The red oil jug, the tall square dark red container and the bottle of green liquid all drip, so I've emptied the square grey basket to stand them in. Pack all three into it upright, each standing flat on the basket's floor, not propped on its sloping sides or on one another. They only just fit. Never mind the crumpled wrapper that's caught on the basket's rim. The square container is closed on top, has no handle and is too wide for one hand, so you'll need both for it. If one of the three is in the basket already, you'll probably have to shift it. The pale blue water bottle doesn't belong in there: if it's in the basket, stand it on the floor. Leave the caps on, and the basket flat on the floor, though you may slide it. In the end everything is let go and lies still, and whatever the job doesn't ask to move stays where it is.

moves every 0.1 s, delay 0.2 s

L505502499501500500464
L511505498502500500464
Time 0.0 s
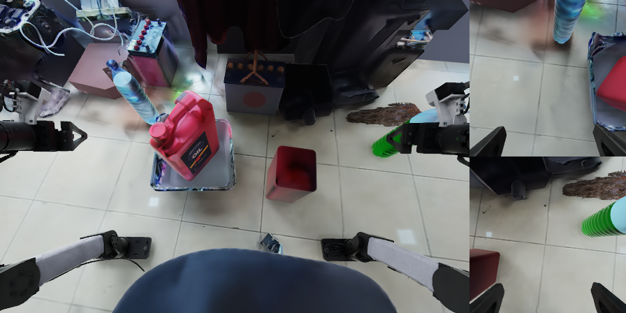C568 R610610306501588548600500498092 L387611310500587548600500499092

L523509495504499500460
L534507493508499500460
L526498495510498500469
L525496496512496499473
L526499498513495499483
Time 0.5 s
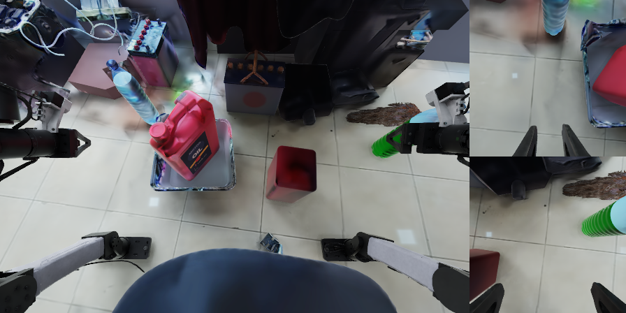C568 R610610306501588548600500498092 L396617307502589546600500495023

L535505495512497499500
L536503493514497497500
L534500494516496496500
L533500494516496496500
L533500494517497495500
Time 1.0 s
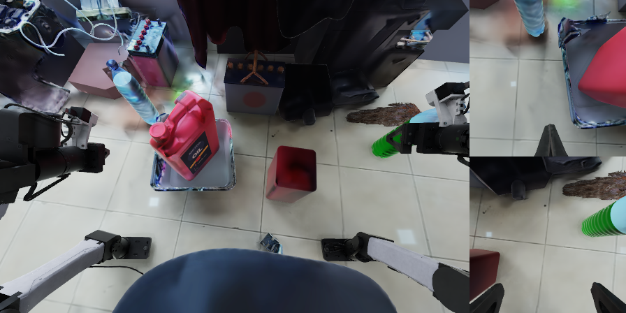C568 R610610306501588548600500498092 L410622302504585553600501491000

L533501495517497494500
L532502494517497493500
L532502495517497492500
L532503496517497491500
L532504497516497490500
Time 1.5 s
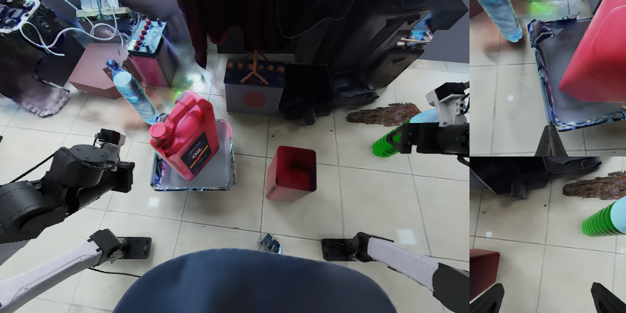C568 R610610306501588548600500498092 L426629295510578562598501482000

L532506498516496490500
L533506499516496490500
L533507500516495489500
L534509502516494490500
L535512504515492490500
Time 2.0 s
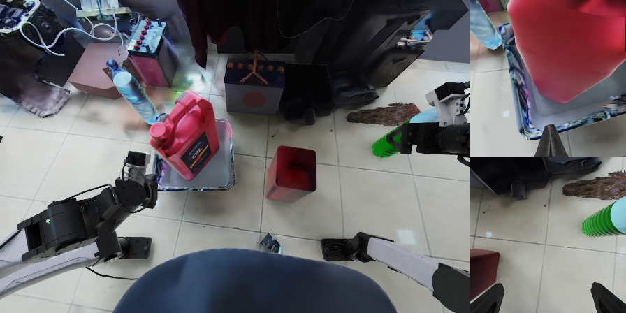C568 R610610306501588548600500498092 L440637290517568571597501476000

L535512505515492490500
L535511508516489490500
L533508510516488490500
L530505511516487491500
L524501513516486492500
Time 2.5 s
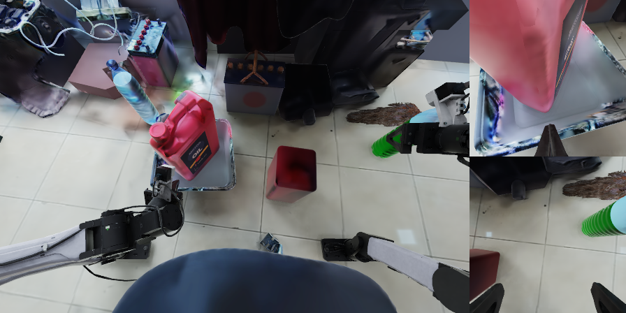C568 R610610306501588548600500498092 L454648288516558580598503478000

L518496514515485493500
L516490515514486493500
L516484513513487492500
L513482512512488493500
L509484511511489495500
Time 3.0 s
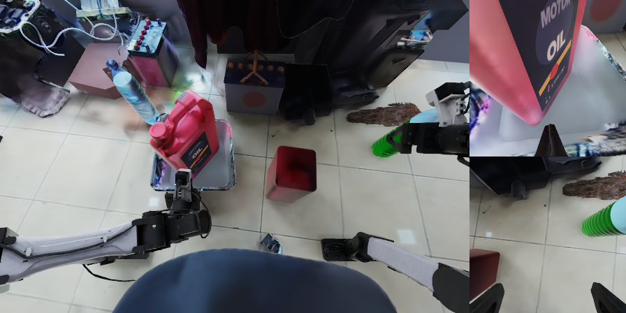C568 R610610306501588548600500498092 L461655292506549587599506490000

L505486510510489497500
L502488509509490500500
L500488509508490501500
L497488509508491502500
L495489507507493503500
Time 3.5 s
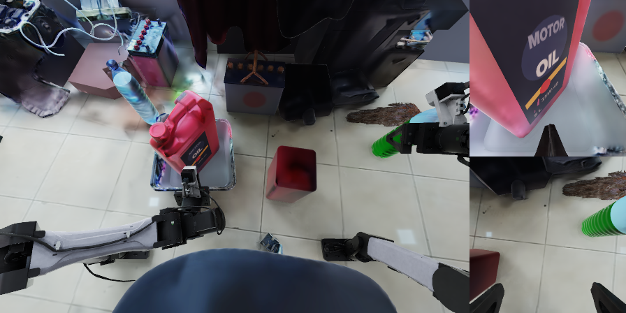C568 R610610306501588548600500498092 L466653295498541591600499502000

L494490505506495503500
L494491504505496503500
L495491503504496503500
L496491503504497503500
L496492503504497503500
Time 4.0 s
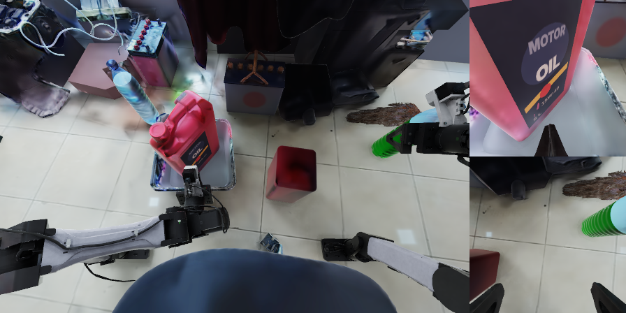C568 R610610306501588548600500498092 L467652296495538592600499506000

L496493503503498502500
L497496502502498502500
L498498501
hold
hold
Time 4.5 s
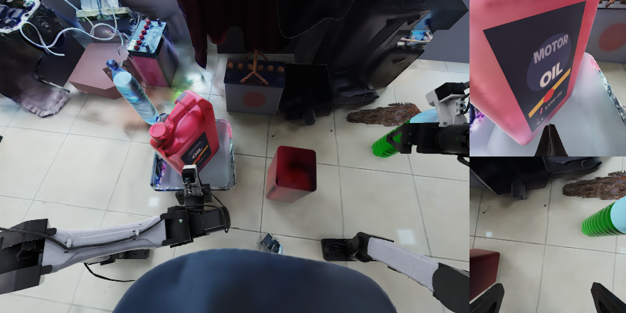C568 R610610306501588548600500498092 L466650297492535593600501508000

hold
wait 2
L499500501
L497500503
L492500505500501500500
L488500507
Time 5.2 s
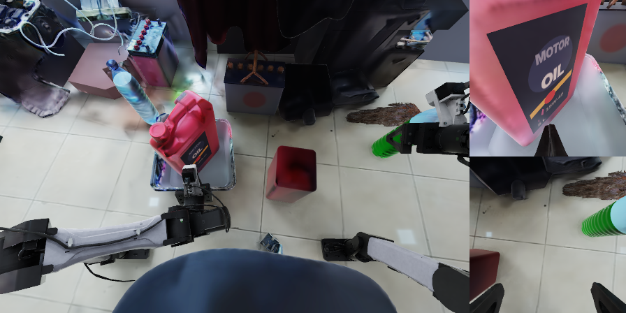C568 R610610306501588548600500498092 L466650297491534593600502509000

L483499508500503500500
L483495510500504498500
L486493510500504496500
L489494510500504496500
L490496510500503497500
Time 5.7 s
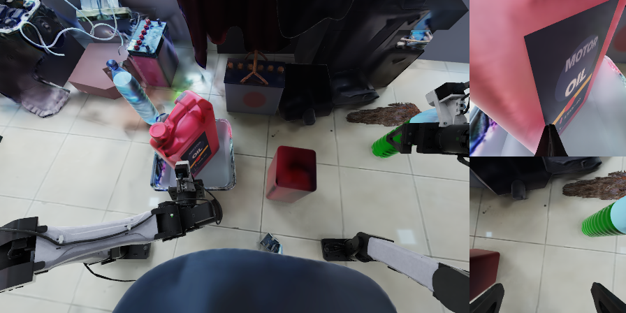C568 R610610306501588548600500498092 L458651301487533593599506511000

L487497511
L486497511
L486496511501502498500
L488495512501502497500
L490495514501502497500
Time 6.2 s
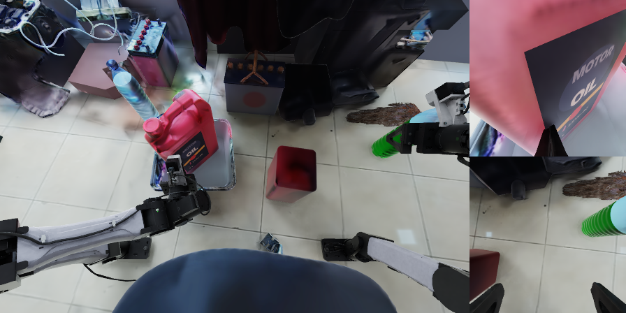C568 R610610306501588548600500498092 L452650305487534593599506512000

L491496516500503496500
L491497517500503496500
L492498518500504496500
L494501517499505497500
L496503515499506497500
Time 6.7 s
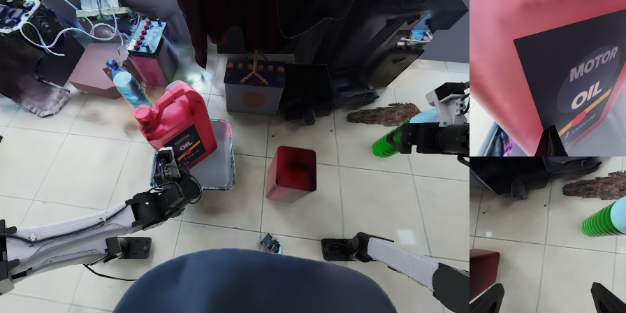C568 R610610306501588548600500498092 L446648311485532593599505514000

L498502514499507497500
L504498509500508495500
L508495505501508494500
L512496495501508495500
L513496488501508495500
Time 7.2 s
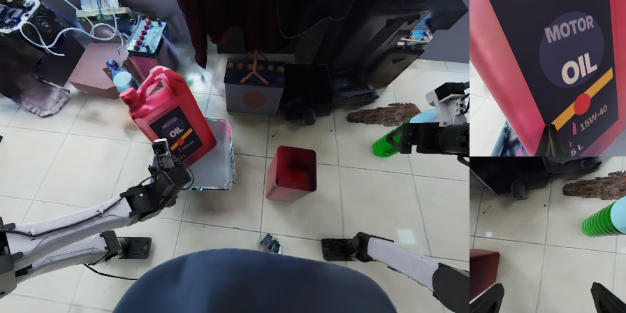C568 R610610306501588548600500498092 L441650317483534592599506515000

L514497480501507495500
L513499476500506496500
L511500475500505496500
L505499483500503496500
L502497485501502496500
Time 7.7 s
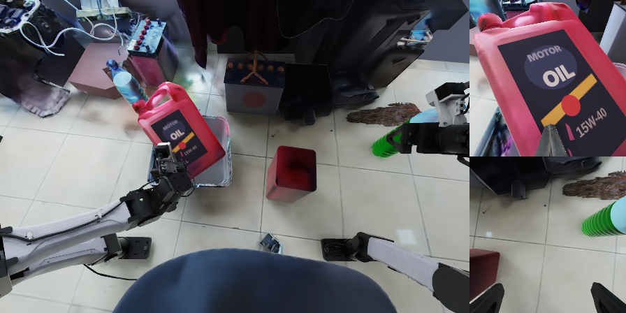C568 R610610306501588548600500498092 L445650313489535593599505510000

L502497486501501496500
L504497485501502496500
L504497486501502496500
L503496489501502496500
L504495489501502496500
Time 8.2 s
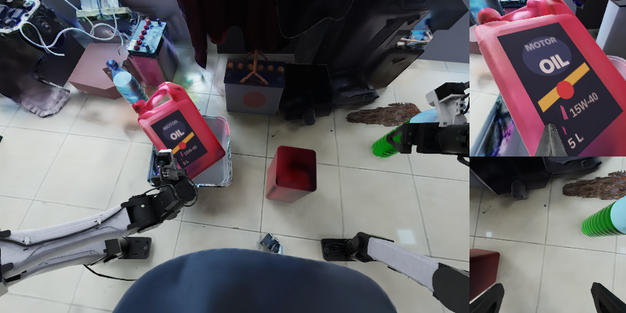C568 R610610306501588548600500498092 L446651309490535593599506509000

L504494488501502496500
L505494490501502495500
L504492493502502495500
L504491496502501495500
L504491497502502495500
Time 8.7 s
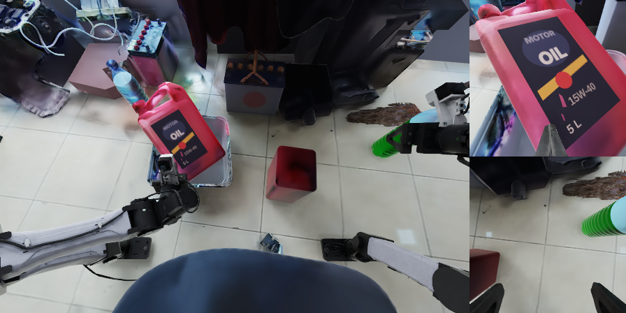C568 R610610306501588548600500498092 L446652305490536593599507508000

L505491497502502495500
L505491497502502494500
L505493497501502495500
L504496499501501496500
L503499500
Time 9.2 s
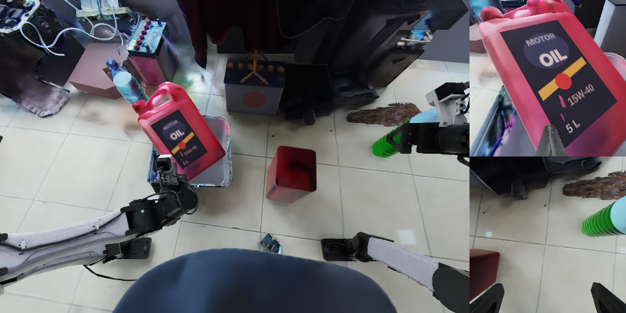C568 R610610306501588548600500498092 L447650305491535593600505508000

L502500500
L502500500
hold
hold
hold
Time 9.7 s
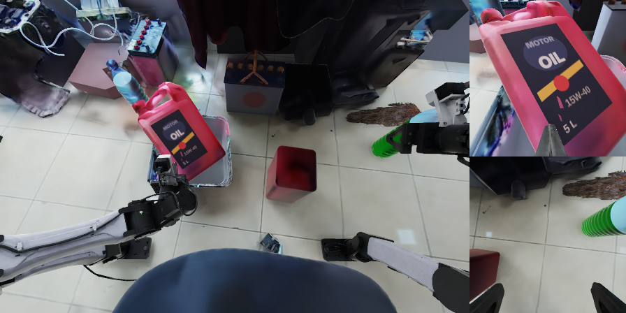C568 R610610306501588548600500498092 L447649304492535593600503508000

hold
hold
hold
L499499502498501502517
L499496505497502504517
L498490513494504507531
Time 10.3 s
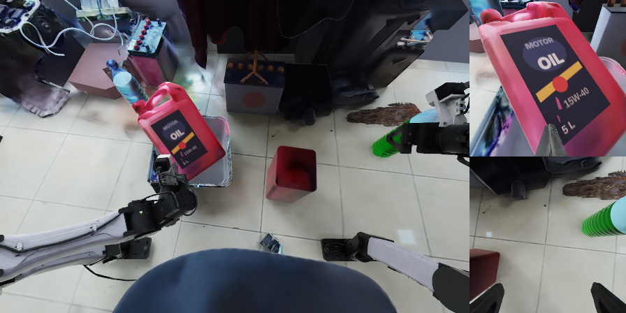C568 R610610306501588548600500498092 L448649304492534594600502508002

L497484520491506510519
L496477529487508514518
L496475532485511517510
L495479533482514521505
L494485532480517523500
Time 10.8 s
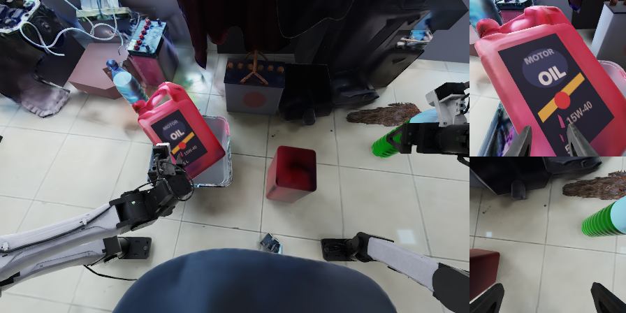C568 R610610306501588548600500498092 L446643311493540591600506506041

L493491532479519524500
L493496533478520524500
L492500532478521524500
L491498531478522523500
L494502520482518518500
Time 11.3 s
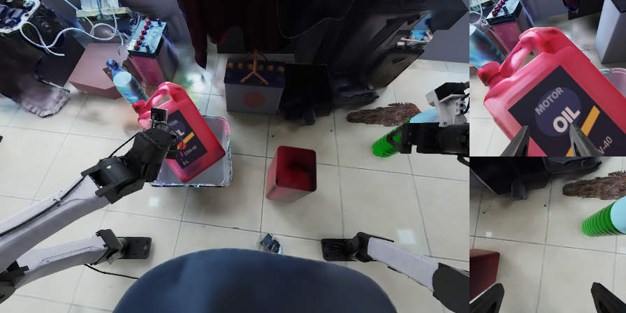C568 R610610306501588548600500498092 L442632327494553584597523492044

L492501518483518516500
L489500520482518517500
L490500519484516514500
L486498522484516514500
L484501521482518515500
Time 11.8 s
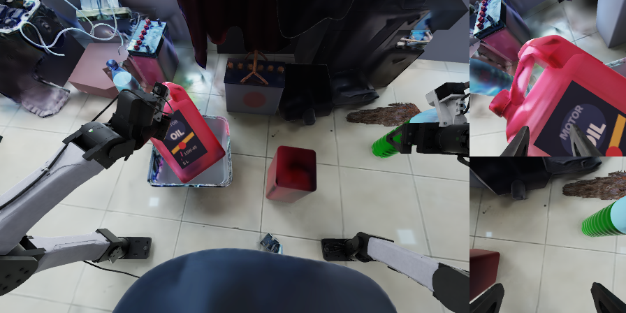C568 R610610306501588548600500498092 L438627337497565576589536473044

L488504517484515513500
L487509517483516513500
L487514515481518514500
L487518521480520515500
L483523523479520515500
